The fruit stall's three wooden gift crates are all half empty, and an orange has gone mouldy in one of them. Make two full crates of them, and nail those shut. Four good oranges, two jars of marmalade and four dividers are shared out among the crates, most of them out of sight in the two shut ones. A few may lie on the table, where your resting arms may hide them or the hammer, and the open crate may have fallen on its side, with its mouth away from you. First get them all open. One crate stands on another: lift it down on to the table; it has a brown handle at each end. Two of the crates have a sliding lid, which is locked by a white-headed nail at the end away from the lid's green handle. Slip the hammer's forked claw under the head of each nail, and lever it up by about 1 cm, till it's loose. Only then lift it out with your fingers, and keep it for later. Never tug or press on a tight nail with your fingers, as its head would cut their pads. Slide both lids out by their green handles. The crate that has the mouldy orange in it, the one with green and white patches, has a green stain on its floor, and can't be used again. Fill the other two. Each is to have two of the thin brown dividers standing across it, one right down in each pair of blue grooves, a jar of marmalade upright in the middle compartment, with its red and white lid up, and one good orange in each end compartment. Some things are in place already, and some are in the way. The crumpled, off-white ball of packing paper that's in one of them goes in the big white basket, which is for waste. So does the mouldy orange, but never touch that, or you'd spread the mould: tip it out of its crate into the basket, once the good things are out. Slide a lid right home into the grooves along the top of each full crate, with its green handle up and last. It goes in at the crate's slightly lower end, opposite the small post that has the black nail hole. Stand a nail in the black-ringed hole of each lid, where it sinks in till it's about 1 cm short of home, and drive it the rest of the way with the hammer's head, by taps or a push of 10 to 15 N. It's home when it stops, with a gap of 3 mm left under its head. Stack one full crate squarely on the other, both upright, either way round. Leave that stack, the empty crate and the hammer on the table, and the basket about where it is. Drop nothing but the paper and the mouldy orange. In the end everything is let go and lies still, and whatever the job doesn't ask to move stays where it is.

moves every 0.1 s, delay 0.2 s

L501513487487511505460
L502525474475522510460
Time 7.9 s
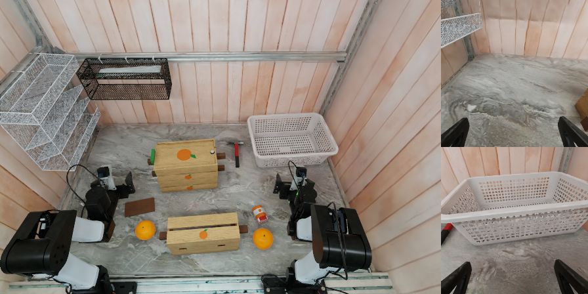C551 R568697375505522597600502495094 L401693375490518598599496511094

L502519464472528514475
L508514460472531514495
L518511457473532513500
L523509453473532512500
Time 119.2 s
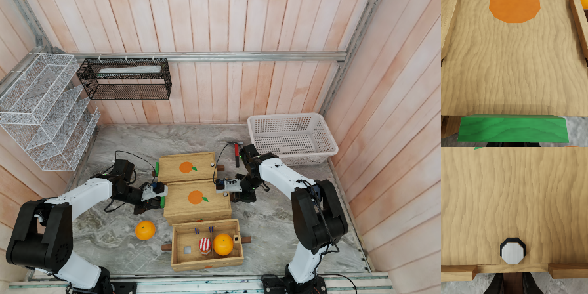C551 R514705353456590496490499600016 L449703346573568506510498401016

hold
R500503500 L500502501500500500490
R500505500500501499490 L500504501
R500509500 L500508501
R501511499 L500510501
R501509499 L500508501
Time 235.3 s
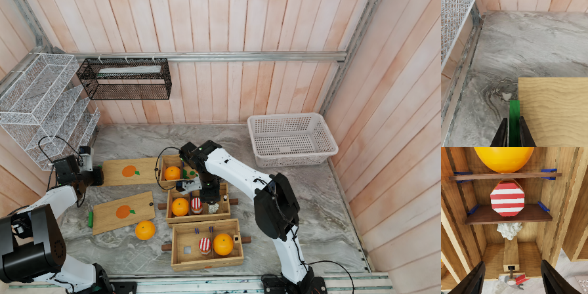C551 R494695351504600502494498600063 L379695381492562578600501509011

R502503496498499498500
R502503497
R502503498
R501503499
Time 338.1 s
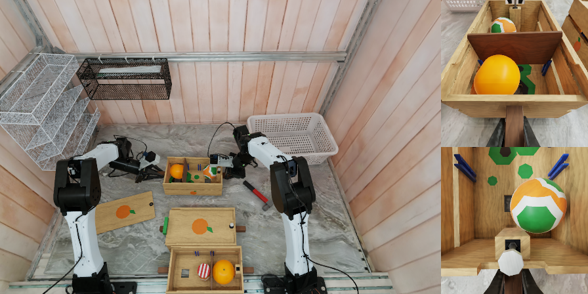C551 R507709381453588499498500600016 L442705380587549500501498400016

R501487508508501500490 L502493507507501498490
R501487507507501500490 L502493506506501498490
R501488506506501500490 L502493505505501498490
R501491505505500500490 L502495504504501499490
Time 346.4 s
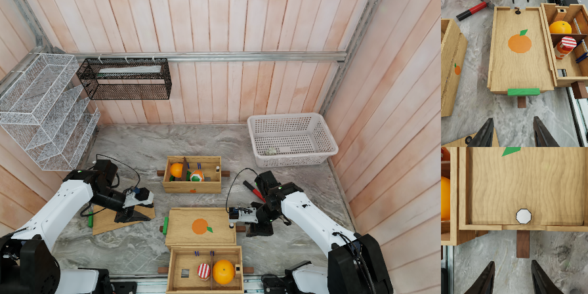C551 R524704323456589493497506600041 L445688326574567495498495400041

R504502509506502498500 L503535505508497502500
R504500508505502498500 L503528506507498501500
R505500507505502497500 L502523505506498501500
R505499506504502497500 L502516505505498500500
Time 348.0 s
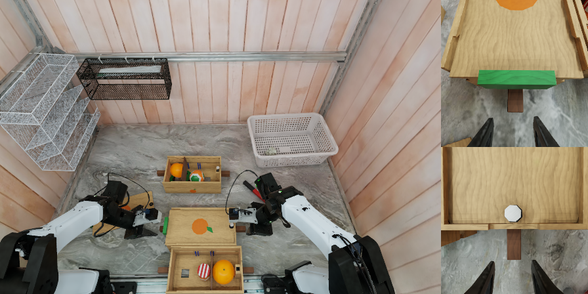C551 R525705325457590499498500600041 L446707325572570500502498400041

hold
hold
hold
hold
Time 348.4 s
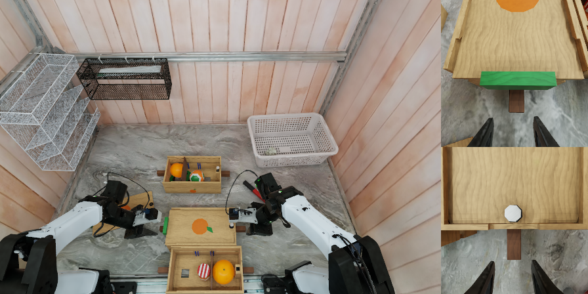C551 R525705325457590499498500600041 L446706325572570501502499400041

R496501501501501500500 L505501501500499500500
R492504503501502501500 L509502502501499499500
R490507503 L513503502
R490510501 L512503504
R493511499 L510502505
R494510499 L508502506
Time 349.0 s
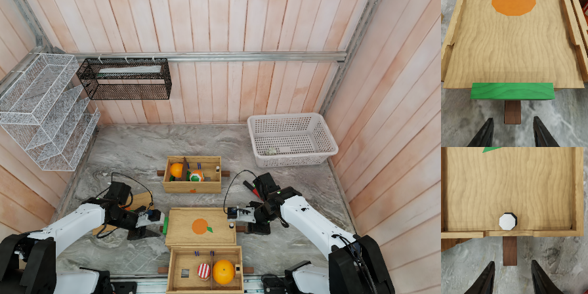C551 R523705326456590501499498600041 L449707324572569500501499400041

R495509499 L507502505
R495510499 L508502504
R496511499 L508502504
R497511499499501498500 L507502504
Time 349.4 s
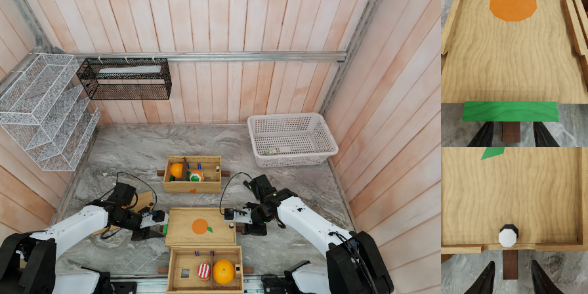C551 R520707326455589501499498600041 L452708324572569500501499400041

R497510498 L505502504
R499508498 L503501504
R500506498 L502500504
R502506499 L501499504
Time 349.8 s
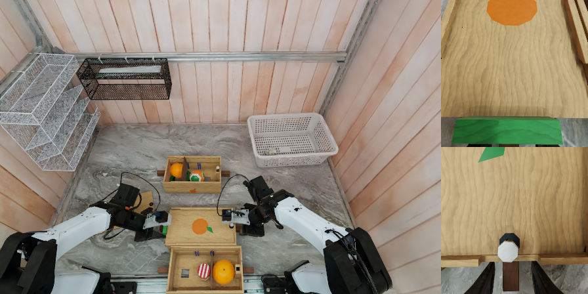C551 R519709326455589501499498600041 L454709323572569500502499400041

R502505499 L500499504
R502506498 L500500503
R502506498 L500500503
R502505498 L500500503
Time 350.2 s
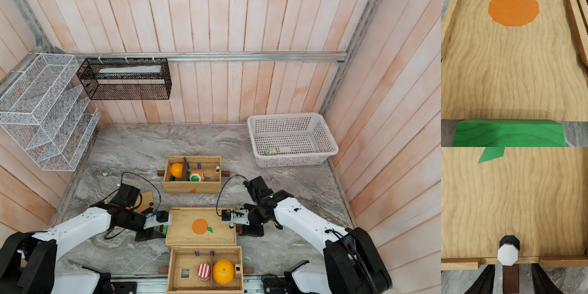C551 R519709326455589501499498600041 L454709324572569501502499400041

R501503499 L500500502
hold
hold
hold
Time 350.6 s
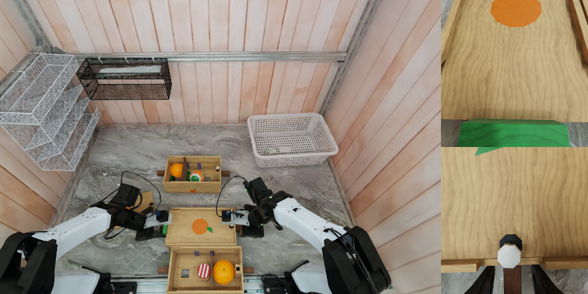C551 R519710326457590501500499600041 L454709324572569502503500400041

R500500500499499500460 L500500500500501500460
R500500499499499500460 L500500500500501500460
R500499500500500500481 L500500500500501500482
R500499500500500500485 L500500500499501500485
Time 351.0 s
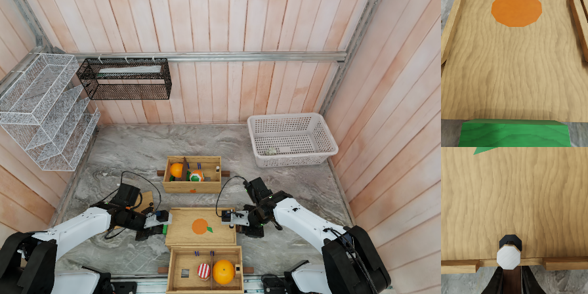C551 R519710325457590501499499600016 L454709324572569502503500400016

R500499500500500500485 L500500500499501500484
R500499500499500500485 L500500500499501500484
hold
hold
hold
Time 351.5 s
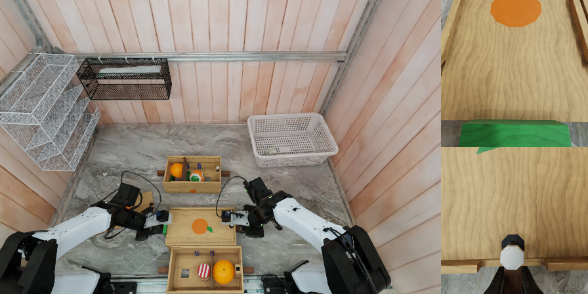C551 R519710325457590501499499600016 L454709324572569501502499400016

hold
hold
hold
R500492502 L499493501
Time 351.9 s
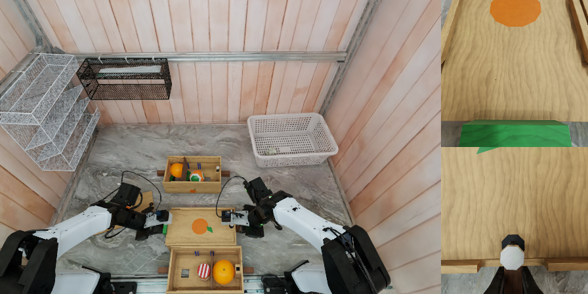C551 R519710325457590500499499600016 L454709324572569501502499400016

R500484503499499500490 L499485503499501500490
R498478511 L499479511
R496474518502499501490 L499475519503501500490
R495481525503499501490 L498481525503501500490
R495488528503499501490 L497488528503501500490
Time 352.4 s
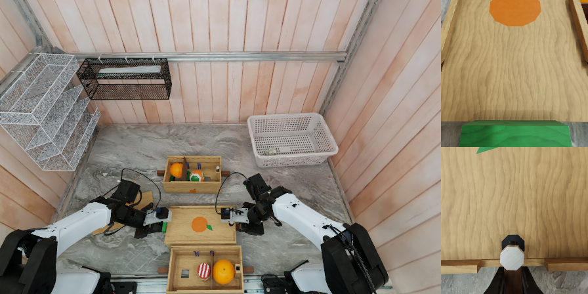C551 R519706328458591498499502600016 L454705327572570499502497400016

R495493530503499501490 L497493531503501499490
R494495532503499502490 L497495531503500499490
R494495532504499502490 L497494533504500499490
R494494532504499502490 L497493533505500499490
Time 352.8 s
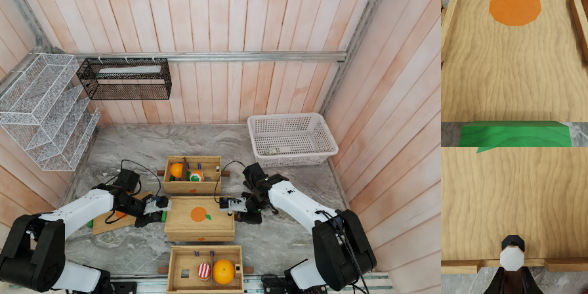C551 R518705336459591497499502600016 L452704335572570498501496400016

R495493525504499502490 L498492526505500499490
R495496521504499503490 L499495522505500499490
R496499517504500503490 L499498519505500499490
R496499515504500503490 L500498517505500499490
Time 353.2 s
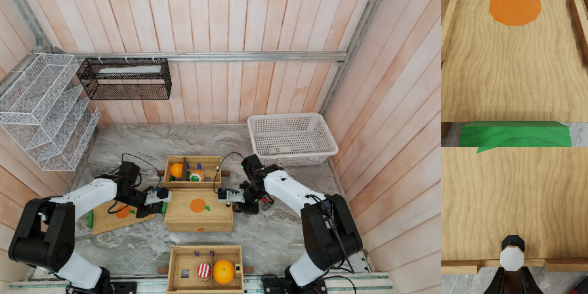C551 R517706343459591498498502600016 L451705342571570499502496400016

R496500514504499502490 L500499515505500499490
R496499513505499502490 L500498514505500499490
R497500513505500502490 L500499514505500499490
R497501511505500502490 L500500512505500499490
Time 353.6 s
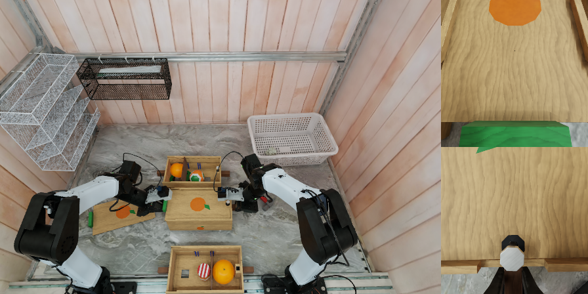C551 R516708345459591497499503600016 L451708344571570498501495400016

R497502509505500502490 L501500510505500499490
R497503509504500502490 L500502509505500499490
R498504508504500502490 L500503508504500499490
R498505507504500502490 L501504508504500499490
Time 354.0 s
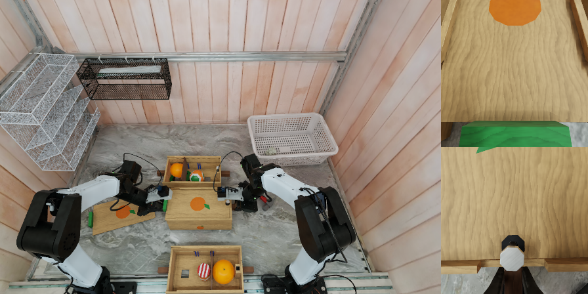C551 R516709346458591497499503600016 L451708345571570498501496400016

R498504506504500502490 L501504507504500499490
R498504506503500502490 L501503507504500499490
R498503506503500502490 L501503507504500499490
R498503506503500502490 L501503507503500499490
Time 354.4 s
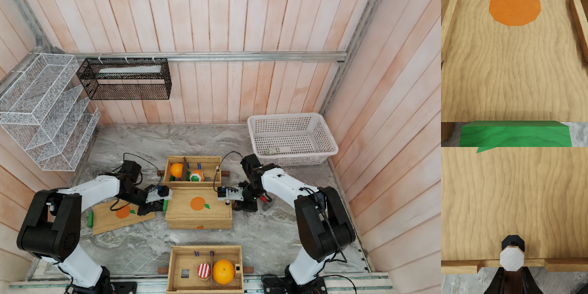C551 R516710346458591498499502600016 L451708345571570498501496400016

R498503506503500502490 L501503506503500499490
R498503505503500501490 L500503506503500499490
R498502504 L500503505
R498502504 L501503504
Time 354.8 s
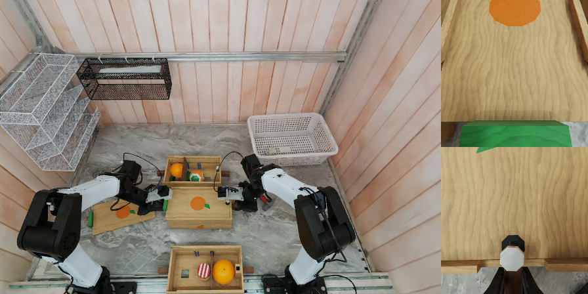C551 R516710347458591498499501600016 L451709346572570499501497400016

R498502503 L501503504
R498502503 L501503504
R498502503 L501502504
R498502503 L501502504
R498502503 L501502504
R498502503 L500503504
R498502503 L501503503
R498502503 L501503503
R498502503 L500502504
R498502503 L501502503
R498502503502500501521 L501502503502500499520
R498502503501500501521 L501502503502500499520
R498501502501500501517 L500502503501499500517
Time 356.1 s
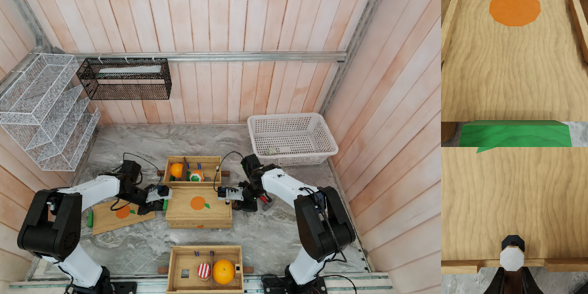C551 R516710347458591499499500600019 L451709346572570499501498400018

R500499498 L500499497
R501498496 L499499495
R501498495 L499499495
R512491490496499499500 L487495489495501501500
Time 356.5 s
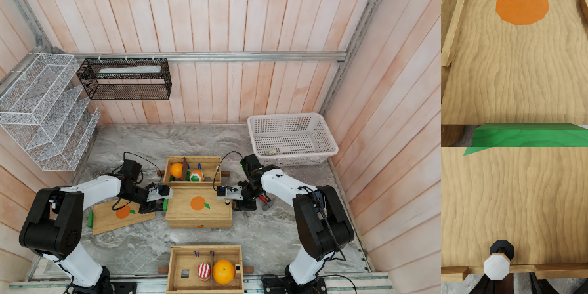C551 R515711349457590502499498600035 L451710348572569502501502400035

R523483485494498498500 L475491483493502501500
R528468484494499497506 L467478484492501502507
R526453487496500497506 L468465487492501503507
R515439482498499496500 L481445489494503505500
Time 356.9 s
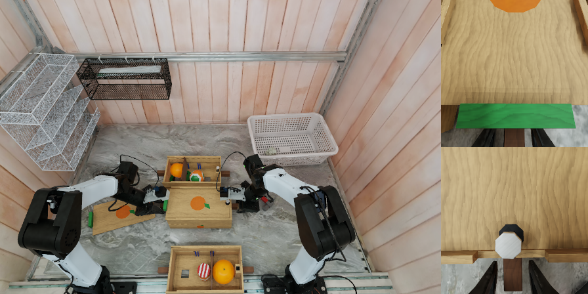C551 R521709346459591496501505600038 L445710345571570498502494400038

R510435474499498495500 L490433486494505507500
R508443457498499493500 L497428478493505510500
R509452445497500491500 L498429471492504513500
R509466435497502490500 L502438458491503515500
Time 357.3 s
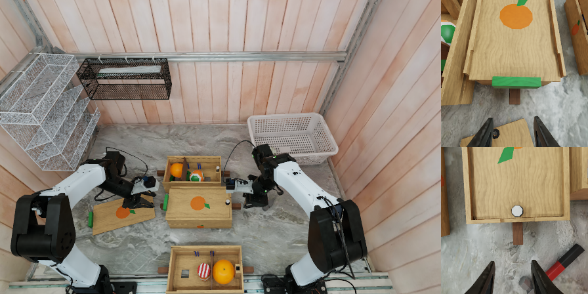C551 R523691343459591499501502600041 L441691347569573497502494400041

R511475434498503490500 L504444452491501517500
R512489433498505491500 L506459442493499518500
R512501433499507491500 L508471439495497518500
R510514437500507493500 L509490435498495517500
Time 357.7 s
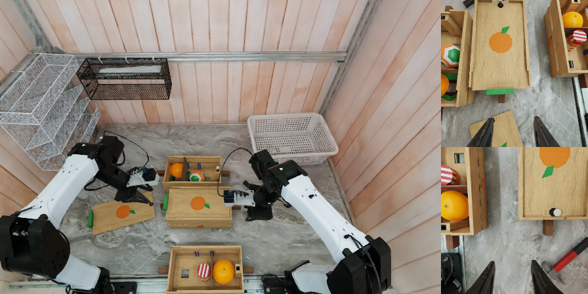C551 R523680322464593498499502600041 L445672336559580492497492400041

R507520443502508495500 L509506436499493516500
R507533452503506496500 L508524442500491514500
R504541461504504497500 L510532453504490511500
R503540479504505497500 L511540462507489508500
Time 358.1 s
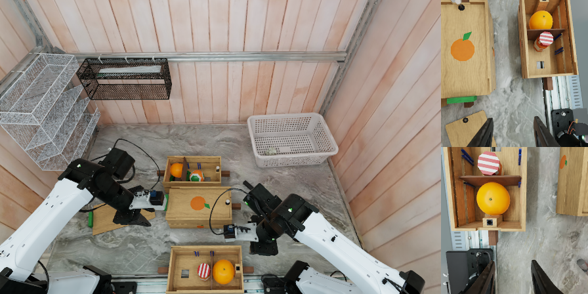C551 R525687299469595496496503600041 L451671312548587489495491401041

R500534493505507499500 L513544469509489505500
R497521504506507501500 L511547479510490503500
R496515506506505502500 L510549486509490501500
R495505507505503502500 L509539497509490500500
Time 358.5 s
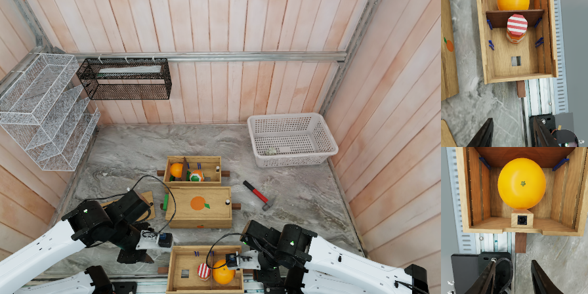C551 R528700290474597496497503600041 L453687293540591489494491401041

R495501508505503502500 L509529504509491498500
R495498508505502502500 L510515511508492497500
R497498507505501502500 L508509511507494497500
R498498506504500501500 L507502510506495497500
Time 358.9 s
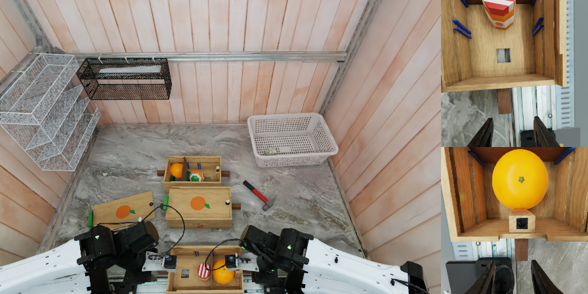C551 R527702290474597497499503600041 L453701288537593493498494400041

R498498506504500501500 L505499509506497497500
R498499505503500501500 L504497508506498498500
R498499504 L504497508505498498500
R499499502 L503497507505498499500
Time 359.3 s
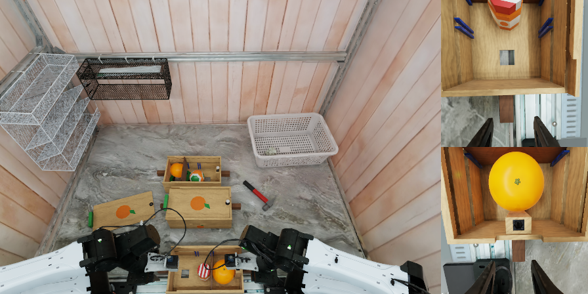C551 R527702291474597499500501600041 L454702289538592496500495400041

L503498507504498499500
L502498506504499499500
L502498505503499499500
L501498503
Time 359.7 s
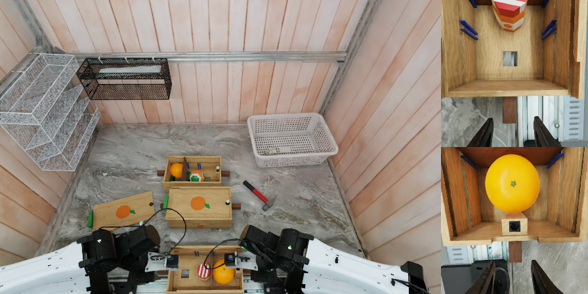C551 R526702292473596501500499600041 L455702290538592498501498400041

hold
hold
hold
hold
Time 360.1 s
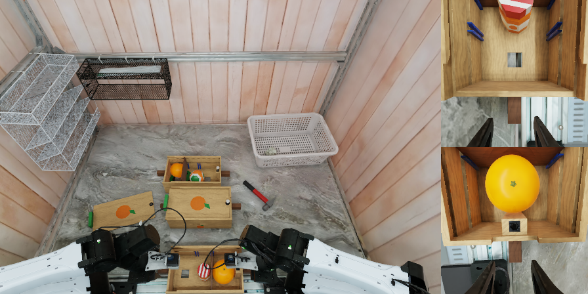C551 R526702292473596501500499600041 L455702291539592500502500400041

R497503502 L503502500500500499500
R494507504501499501500 L506506501500499498500
R493511504 L506511501
R493513503 L505515500
R494511502 L503513500
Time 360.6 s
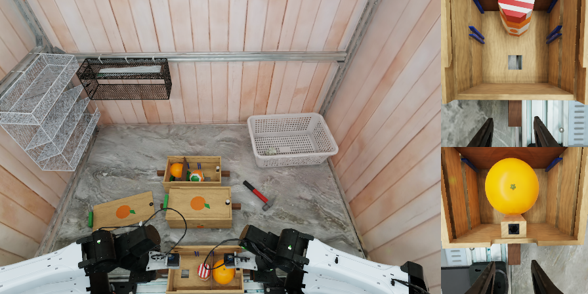C551 R525703292472596501498498600041 L456703291541591501502500400041

R495510501 L504511500
R495509501 L503510501
R496510501 L503511500
R496510501 L502511500
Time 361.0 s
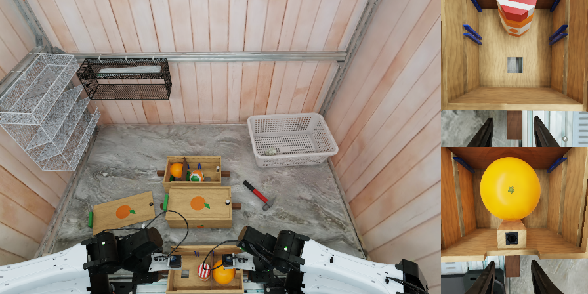C551 R524706293471596502498498600041 L457706291541591501503500400041

R497509500499501499500 L501510500
R498508500 L500510500499500502500
R498506500 L500508499
R499504500 L499506499
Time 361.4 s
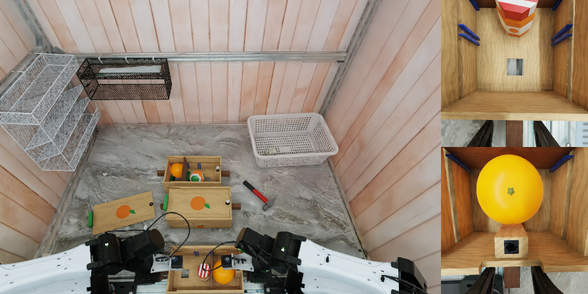C551 R524708293471596501498498600041 L458708291541591501503500400041

R499502499 L499505499
R500502499 L498504499
R500502499 L498504499
R500502499 L498505499
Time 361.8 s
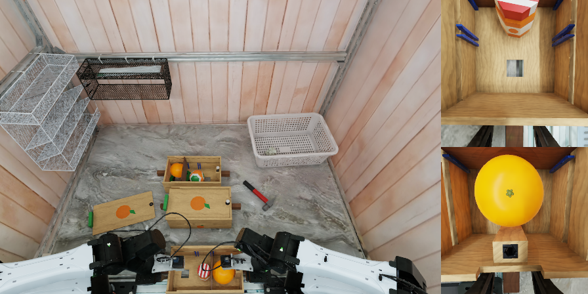C551 R523709293471596501498498600041 L458708291541591501503500400041

R500502499 L498504499
R500502499 L498503500
hold
hold
hold
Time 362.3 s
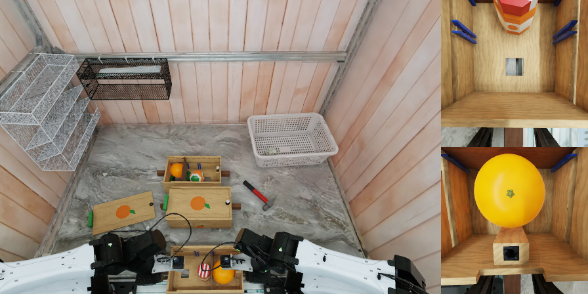C551 R523709293472596501499499600041 L458709291540592500503499400041

R500500500500500500460 L499500500500500500460
R500500500500500500460 L500500500500500500460
R501500500500500500482 L500500500500501500481
R501500501500500500485 L500500500500500500485
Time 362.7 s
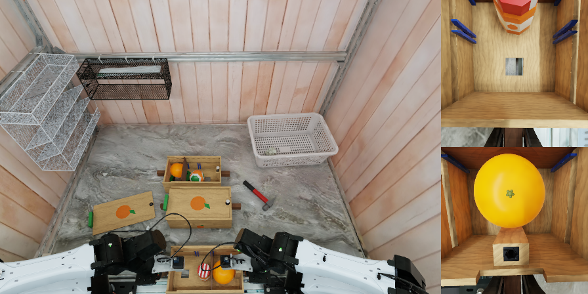C551 R523709292472596501498499600016 L458709291540592500502499400016

R501500501500500499485 L500500499500500500484
R501500501500500499485 L500500499500500500484
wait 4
R500492502 L497493501499502501490
R500485504500498499490 L495486503499503501490
R496478509500498500490 L495480507500504500490
R492474514501498502490 L496474512501505499490
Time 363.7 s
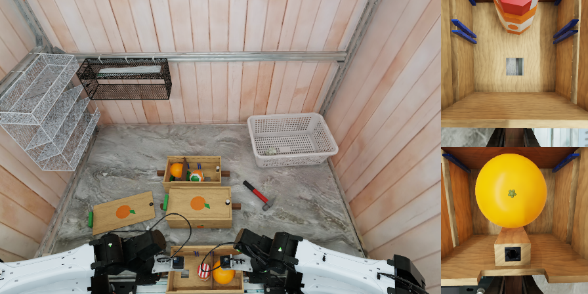C551 R523709293472596500498499600016 L458709291540592500502499400016

R490480518 L493479517501505499490
R489486521501499502490 L491485520500505500490
R489492523 L491491523500504500490
R490495523500500501490 L492493524500504500490
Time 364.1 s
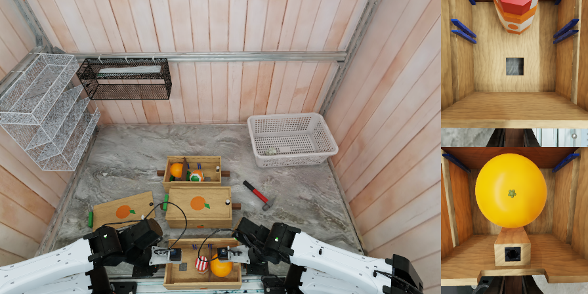C551 R520704298473596501498499600016 L455705297540592500502499400016

R489496524 L492493526501504499490
R489496523501500501490 L493493526502503499490
R492495518 L496492520502503499490
R494499513 L498495516502502499490
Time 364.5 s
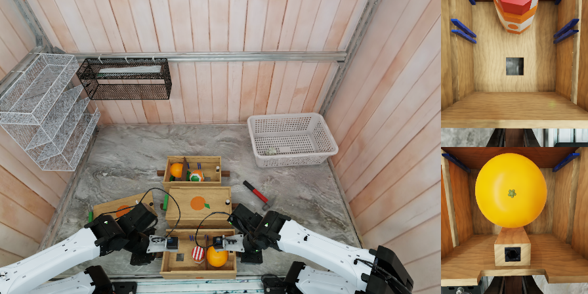C551 R517705306473596500499500600016 L452705305540592499502498400016

R495501511 L499498514502502499490
R496501508501501501490 L500498511
R498502507 L500501509
R499503505 L501502507
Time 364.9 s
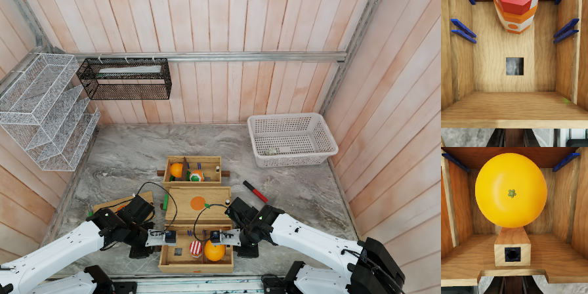C551 R516706309473596500499500600016 L450706308539592499501498400016

R499505505 L501503506
R499507503 L501505505
R500507502 L501506503
R500506501 L501505503
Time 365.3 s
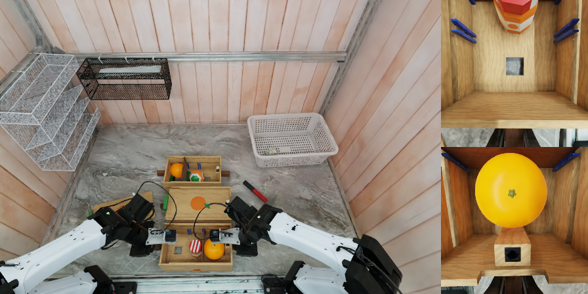C551 R515708310473596500499499600016 L450708309539592499501499400016

R501505501500500500490 L501503502
R501503500 L500502502500501499490
R501503500 L500502502
R501503500 L500502502
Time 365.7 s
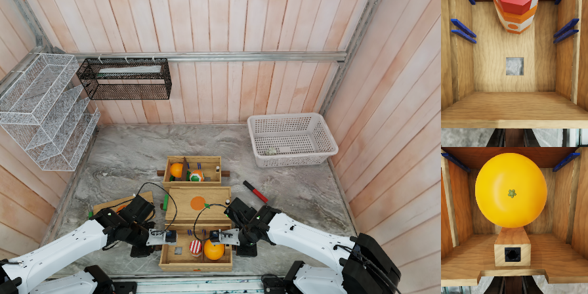C551 R515709310473596500499499600016 L450709310539592499501499400016

R501503500 L500502502
R501503500 L501502502
R501503500 L501502501
R501503500 L501502501
R501503500 L501502501
R501502500 L501502501
R501503500 L501502501
R501503500 L501502501
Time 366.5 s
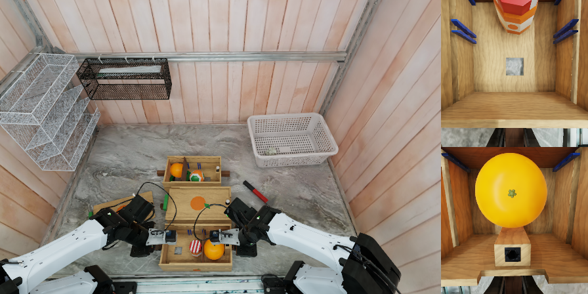C551 R515709310473596500499499600016 L450709310539592499501499400016

R501503500 L501502501
R501503500 L501502501
R501503500 L501502501
R501503500500500499521 L501502501500500500520
R501503500500500499521 L501502501500500500520
R501502500500500500517 L501501501500500500517
R498496501 L500497500
R497495502 L500496499
